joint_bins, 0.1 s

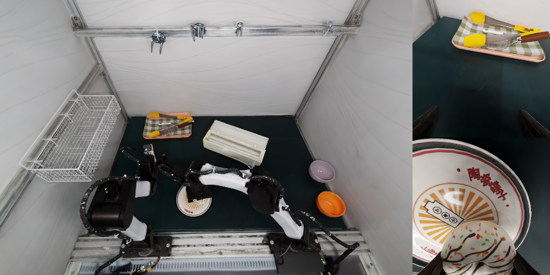R joints 65 131 109 -70 0 52, 185 86 46, -3 -4 -100, 21 -98 3, 62. L joints -1 88 24 38 -7 -8, 387 317 85, 88 10 -46, 15 -99 6, 92. Camera -115 65 880, 62 -2 -78, -2 -100 0

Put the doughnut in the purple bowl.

119 111 112 127 128 120 162 128 128 128 128 128 128 255
